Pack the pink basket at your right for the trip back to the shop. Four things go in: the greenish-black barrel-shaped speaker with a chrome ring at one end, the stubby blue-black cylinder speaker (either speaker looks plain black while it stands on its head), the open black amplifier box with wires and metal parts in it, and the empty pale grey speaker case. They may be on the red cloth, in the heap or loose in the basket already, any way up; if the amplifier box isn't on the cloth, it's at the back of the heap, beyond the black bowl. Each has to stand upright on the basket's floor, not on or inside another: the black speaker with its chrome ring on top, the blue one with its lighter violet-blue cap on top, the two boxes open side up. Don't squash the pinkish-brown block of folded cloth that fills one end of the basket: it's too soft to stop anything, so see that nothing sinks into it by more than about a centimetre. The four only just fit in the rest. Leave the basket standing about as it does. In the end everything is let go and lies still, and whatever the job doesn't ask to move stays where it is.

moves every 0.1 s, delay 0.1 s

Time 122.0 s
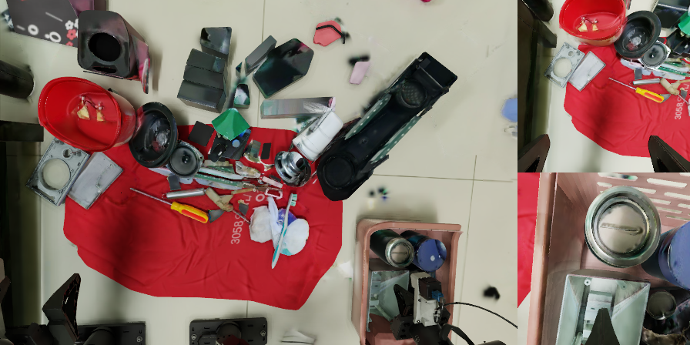C597 R593649174497591542600500505000 L433600207500588547600500500092

R496529503509508503500
R494534507506504504500
R494530511505502504500
R494530513504501504500
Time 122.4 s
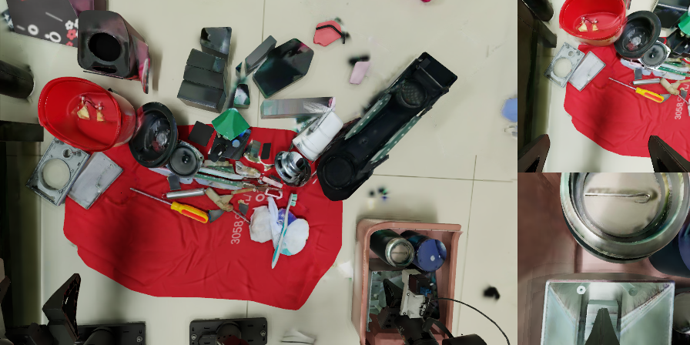C597 R593657174499589545600501501000 L433600207500588547600500500092

R495524516504500505500
R494519518504500505500
R498511518504501503500
R501506517504501501500
